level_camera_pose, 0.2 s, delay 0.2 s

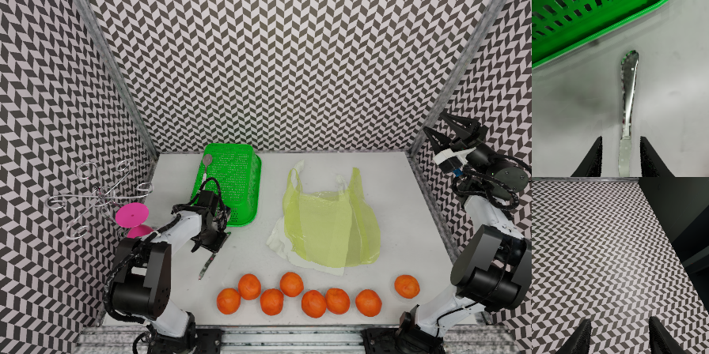R 409 446 521, -73 -30 62, 26 -95 -15, 50. L -186 862 403, 4 99 13, 90 2 -44, 35. Camera 903, -1 78 63, 100 1 0
R602612380427470562526405485050 L453716351504599513590502456035

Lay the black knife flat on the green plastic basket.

L454721350505599512590500455035
